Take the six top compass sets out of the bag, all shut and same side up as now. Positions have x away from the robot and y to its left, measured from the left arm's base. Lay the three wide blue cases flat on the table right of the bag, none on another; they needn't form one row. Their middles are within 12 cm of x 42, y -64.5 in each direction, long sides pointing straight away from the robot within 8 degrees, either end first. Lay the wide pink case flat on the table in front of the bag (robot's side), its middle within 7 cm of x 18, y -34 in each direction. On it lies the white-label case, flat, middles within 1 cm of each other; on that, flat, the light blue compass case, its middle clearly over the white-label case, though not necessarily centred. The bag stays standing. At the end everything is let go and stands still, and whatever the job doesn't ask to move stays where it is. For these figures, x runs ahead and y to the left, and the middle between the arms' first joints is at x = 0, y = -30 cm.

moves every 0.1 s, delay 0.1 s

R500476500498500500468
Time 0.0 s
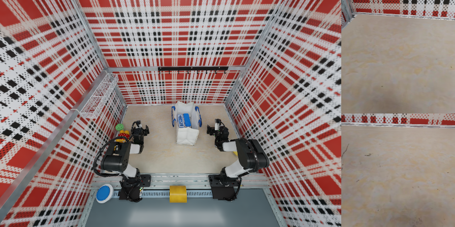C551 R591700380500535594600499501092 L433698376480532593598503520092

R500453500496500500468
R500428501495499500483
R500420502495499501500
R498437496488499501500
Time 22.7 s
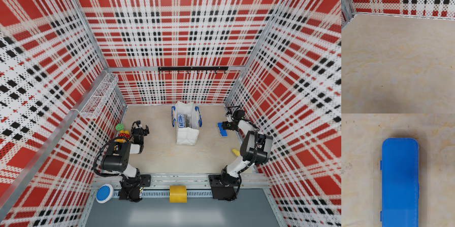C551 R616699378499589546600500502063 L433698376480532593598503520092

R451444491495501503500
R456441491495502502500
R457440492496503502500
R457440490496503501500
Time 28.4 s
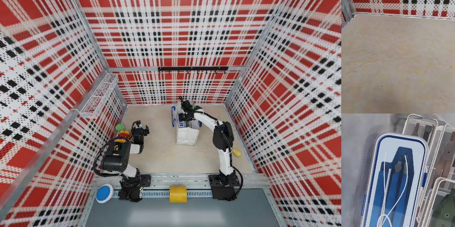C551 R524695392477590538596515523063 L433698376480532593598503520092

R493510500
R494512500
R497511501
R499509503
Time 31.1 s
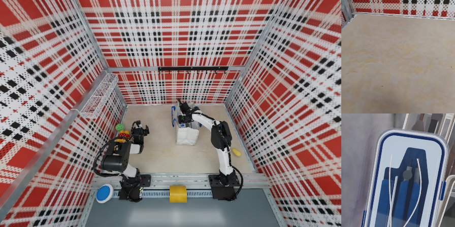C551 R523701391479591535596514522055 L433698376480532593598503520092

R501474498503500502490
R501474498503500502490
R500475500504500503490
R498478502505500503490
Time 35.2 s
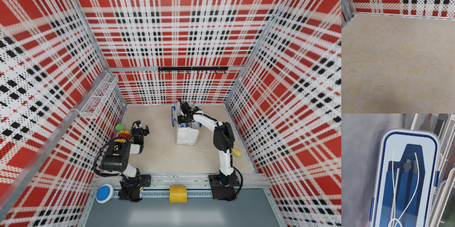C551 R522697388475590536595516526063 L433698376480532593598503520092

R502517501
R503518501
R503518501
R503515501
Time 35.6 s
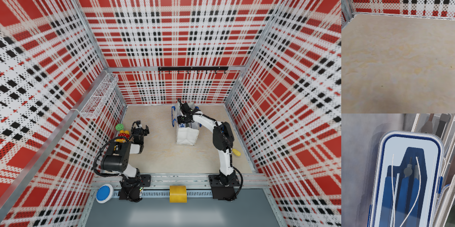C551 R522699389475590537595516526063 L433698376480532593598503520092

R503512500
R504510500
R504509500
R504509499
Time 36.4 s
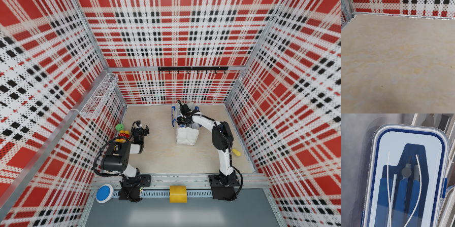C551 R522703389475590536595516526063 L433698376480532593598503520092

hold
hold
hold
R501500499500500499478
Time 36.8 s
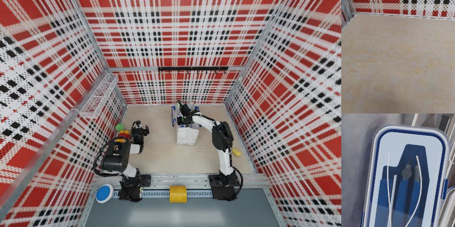C551 R522703389475590537595516526063 L433698376480532593598503520092

R501500499500500499478
R501500500500500499486
R501499500500500499487
R501500500500500499487
R503492498
R504484497
R505477495
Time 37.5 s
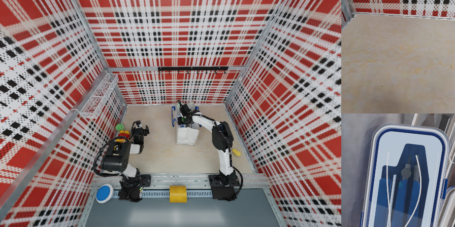C551 R522703389475590536595516526055 L433698376480532593598503520092

R506470494
R504471495
R503472498
R501473500504500502490
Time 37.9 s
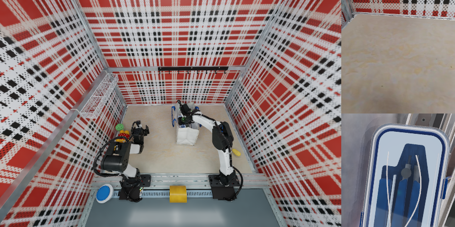C551 R523702387478592533596514525055 L433698376480532593598503520092

R500474501504500502490
R500474502504500503490
R500474502505500503490
R499475503505499503490
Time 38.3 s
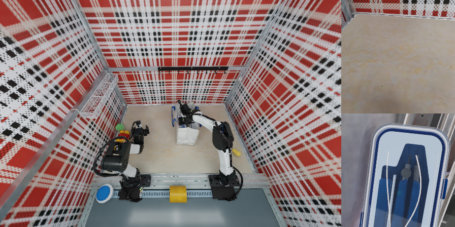C551 R524701386478592532596514525055 L433698376480532593598503520092

R498480505505500503490
R498489505503500502490
R499499503
R500504502
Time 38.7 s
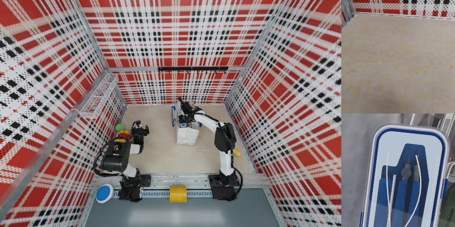C551 R523694387476590537595515526055 L433698376480532593598503520092

R500504501
R499504501
R499504501
R499504501
R499504501
R499504501
R499504500
R499504500
R499504500
R500504500
R500504499
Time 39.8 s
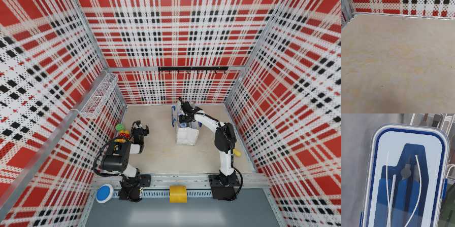C551 R523694388475589537595516526055 L433698376480532593598503520092

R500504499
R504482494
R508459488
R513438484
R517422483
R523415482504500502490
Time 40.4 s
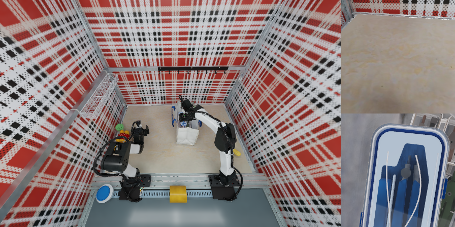C551 R524686387476590537595515526054 L433698376480532593598503520092

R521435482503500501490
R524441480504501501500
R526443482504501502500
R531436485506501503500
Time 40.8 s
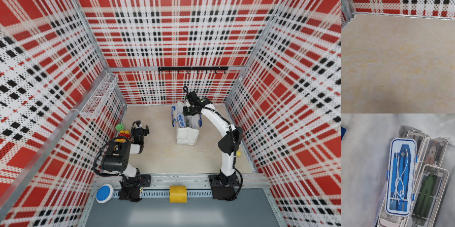C551 R529666386473586543595517526042 L433698376480532593598503520092

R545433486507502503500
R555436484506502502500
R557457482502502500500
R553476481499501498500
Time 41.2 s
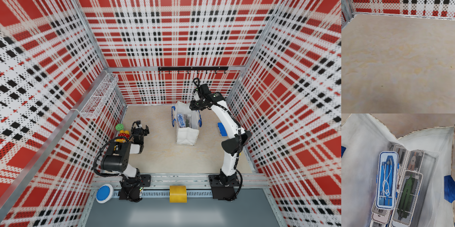C551 R542648387473581552596518523042 L433698376480532593598503520092

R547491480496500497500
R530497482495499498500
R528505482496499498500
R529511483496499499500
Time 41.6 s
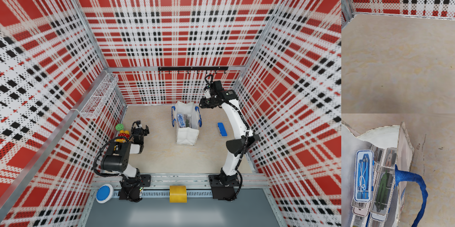C551 R557645386477582552597516519042 L433698376480532593598503520092

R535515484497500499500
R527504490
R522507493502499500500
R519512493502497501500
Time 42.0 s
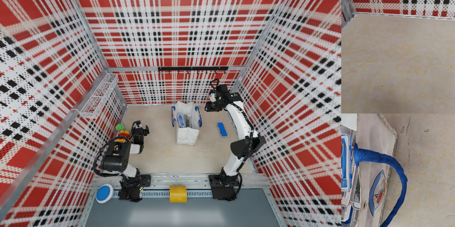C551 R568652384480586547598515515042 L433698376480532593598503520092

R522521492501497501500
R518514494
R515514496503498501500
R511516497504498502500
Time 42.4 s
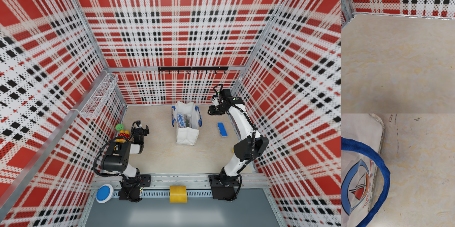C551 R576661382481588544598515514042 L433698376480532593598503520092

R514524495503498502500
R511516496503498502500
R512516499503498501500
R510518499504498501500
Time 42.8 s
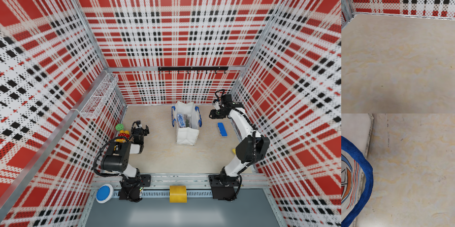C551 R581671382480588542598515514042 L433698376480532593598503520092

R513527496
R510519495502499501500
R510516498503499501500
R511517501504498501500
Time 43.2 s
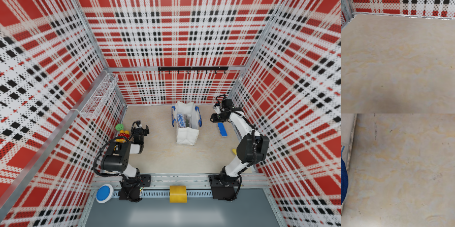C551 R586682381480589541598515514042 L433698376480532593598503520092

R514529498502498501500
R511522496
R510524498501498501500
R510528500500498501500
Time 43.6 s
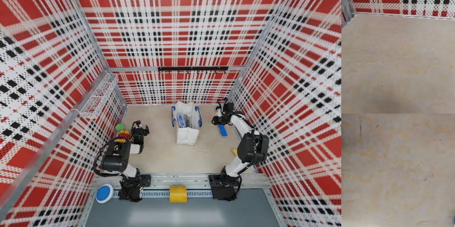C551 R591690381481589542598515514042 L433698376480532593598503520092

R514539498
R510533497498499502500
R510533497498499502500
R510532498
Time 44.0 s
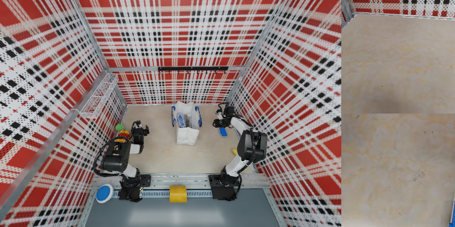C551 R596700380481589541598515513042 L433698376480532593598503520092

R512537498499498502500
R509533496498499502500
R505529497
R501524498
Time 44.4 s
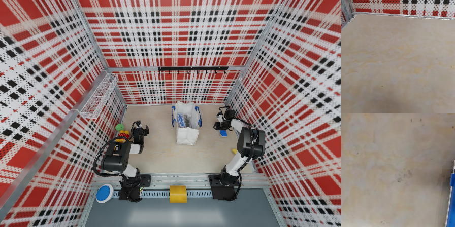C551 R601710380481590540598515512042 L433698376480532593598503520092

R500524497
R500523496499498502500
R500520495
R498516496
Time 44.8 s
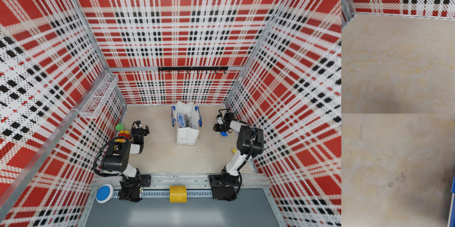C551 R602717381481590540598514513042 L433698376480532593598503520092

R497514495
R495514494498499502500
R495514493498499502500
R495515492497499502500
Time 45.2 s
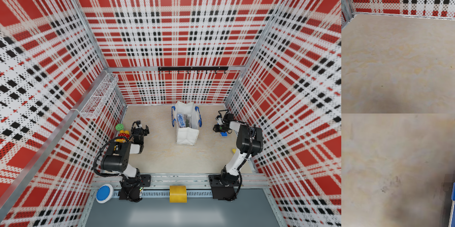C551 R603720382482589541598514514042 L433698376480532593598503520092

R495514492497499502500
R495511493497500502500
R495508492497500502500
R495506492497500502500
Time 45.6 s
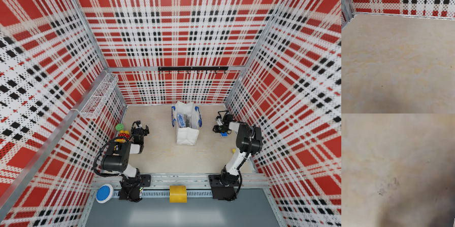C551 R603722382482589541598514514042 L433698376480532593598503520092

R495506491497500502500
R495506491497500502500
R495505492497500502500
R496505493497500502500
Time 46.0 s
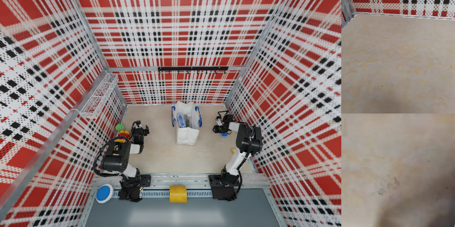C551 R603722381482589541598514514042 L433698376480532593598503520092

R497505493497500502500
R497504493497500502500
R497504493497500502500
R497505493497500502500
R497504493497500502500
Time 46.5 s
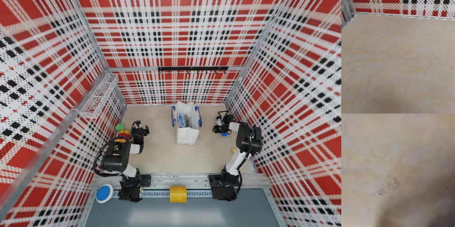C551 R603722381481589541598514514042 L433698376480532593598503520092

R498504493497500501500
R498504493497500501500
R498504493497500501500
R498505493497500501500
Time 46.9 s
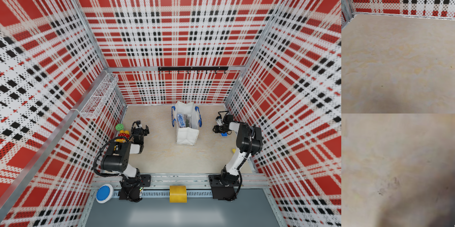C551 R603722381481589542598515514042 L433698376480532593598503520092

R499494490497500501520
R501483487497500501520
R504465483496500500512
R508447482498501498500
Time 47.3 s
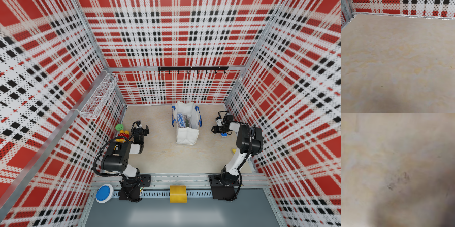C551 R601721379477589539597518514061 L433698376480532593598503520092

R499429493502500497500
R488417505506500496500
R477417511506499496500
R469423508504500496500
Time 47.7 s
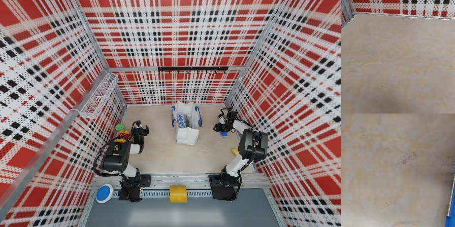C551 R599705376477590538597519514061 L433698376480532593598503520092

R469427505502502497500
R471427504502503497500
R472424504503504497500
R472423503504504497500
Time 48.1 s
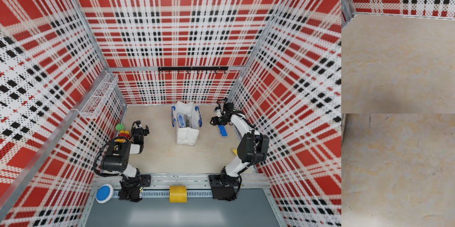C551 R587686378477590538597518517061 L433698376480532593598503520092

R470426502504504497500
R468430501503504497500
R463439502502504497500
R460449503501505497500
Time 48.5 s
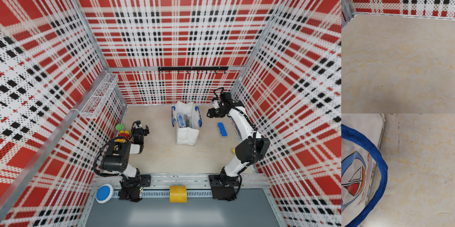C551 R575664381477588542597516518061 L433698376480532593598503520092

R461464503500505497500
R464473503502506497500
R467478503503506497500
R467484505505506498500
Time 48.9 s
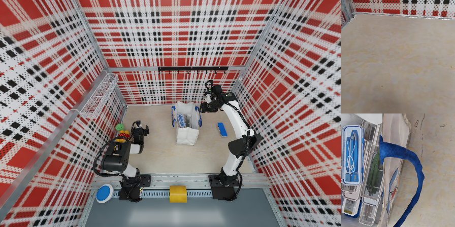C551 R559654382477588541597516519061 L433698376480532593598503520092

R465487509507505498500
R465491510508505499500
R465497513508505498500
R466502516508505498500
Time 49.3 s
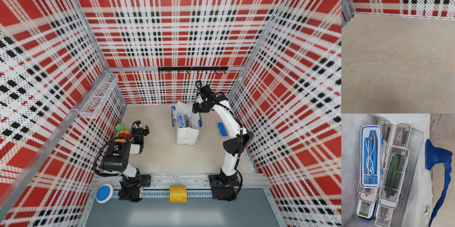C551 R545655381479589540597514519061 L433698376480532593598503520092

R466504519508505498500
R472510519507505498500
R477515519506505498500
R482519517505504498500
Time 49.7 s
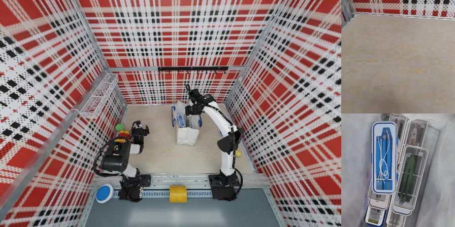C551 R534663382483591538598511519061 L433698376480532593598503520092

R485525520505504497500
R487530522505503497500
R488531524505503498500
R491529529506502499500
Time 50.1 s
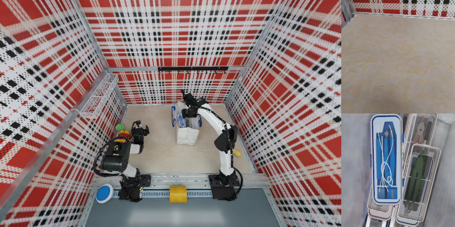C551 R530676383487593534598508517061 L433698376480532593598503520092

R493524532508502500500
R495519532509502501500
R497514530509502501500
R498503526509501501500
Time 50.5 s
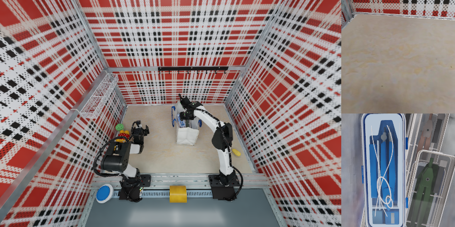C551 R528688387488594532598507516061 L433698376480532593598503520092

R497500523509501501500
R496499519509501501500
R494501517508501500500
R494501516507501500500
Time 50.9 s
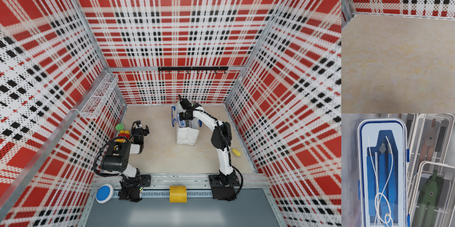C551 R527692390487593534598507516061 L433698376480532593598503520092

R494499517507501500500
R495499516507501500500
R494499515507501500500
R494499514507501500500
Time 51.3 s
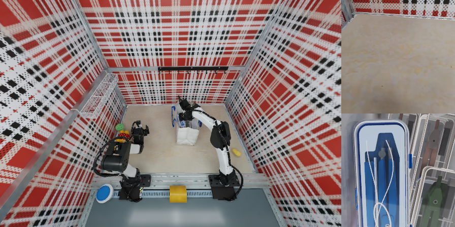C551 R526695391487593534598508516061 L433698376480532593598503520092

R495497513507501500500
R496495512507501500500
R496493512507501500500
R497492512507501500500
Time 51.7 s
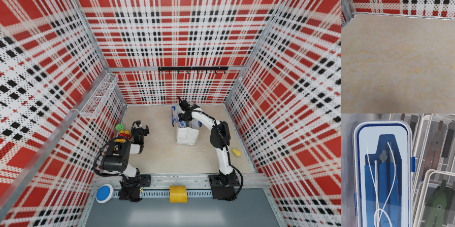C551 R526696391487593535598508516061 L433698376480532593598503520092

R497491512507501500500
R497491511506501499500
R497492510506501499500
R498493508504501500500
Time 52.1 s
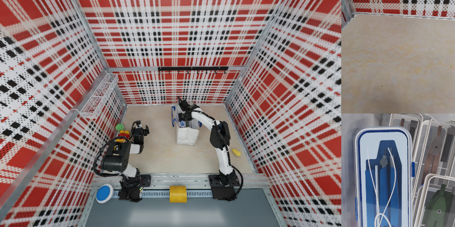C551 R526696393488592537598507516061 L433698376480532593598503520092

R498493507503501501500
R499493505
R500496503
hold
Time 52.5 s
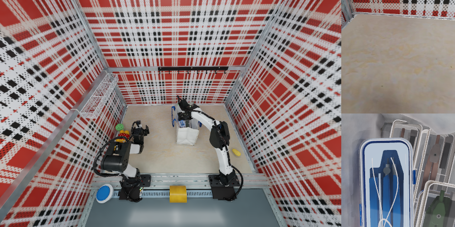C551 R525694394488591540599506516061 L433698376480532593598503520092

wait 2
R497506501500499500500
R494511502500498500500
R494511502
R495513502
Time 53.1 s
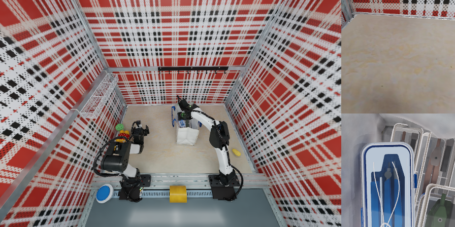C551 R524695395487591541599507516061 L433698376480532593598503520092

R496513501
R496513500
R497512499
R498514498
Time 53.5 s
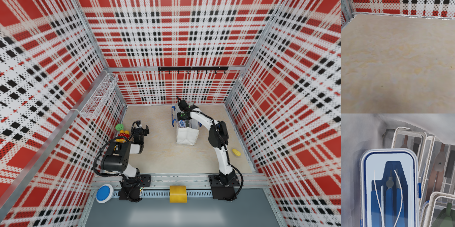C551 R523697397487590541598507516061 L433698376480532593598503520092

R498515497
R502515497499498495500
R505514497499498491500
R505511497499498491500
